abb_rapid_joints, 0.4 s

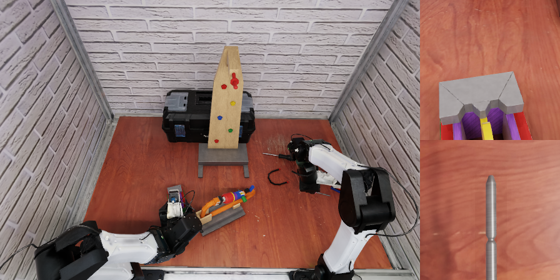R joints 7 106 74 -67 24 113, 305 -339 65, -11 -41 -90, -97 25 0, 11. L joints -58 73 13 14 -57 -39, 242 180 68, 91 11 -40, 11 -99 -2, 64. Camera -116 65 887, 63 -1 -78, 1 -100 1
T_ROB_R: MoveAbsJ [7.1,105.8,74.1,-67.4,23.8,112.8], vmax, fine, tool0;
T_ROB_R: g_MoveTo 11.0;
T_ROB_L: MoveAbsJ [-57.7,72.6,13.0,14.5,-56.7,-38.6], vmax, fine, tool0;
T_ROB_L: g_MoveTo 64.1;

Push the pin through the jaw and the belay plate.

T_ROB_R: g_MoveTo 1.6;
T_ROB_L: MoveAbsJ [-62.1,79.8,10.9,27.0,-65.5,-38.8], vmax, fine, tool0;
T_ROB_L: g_MoveTo 63.5;
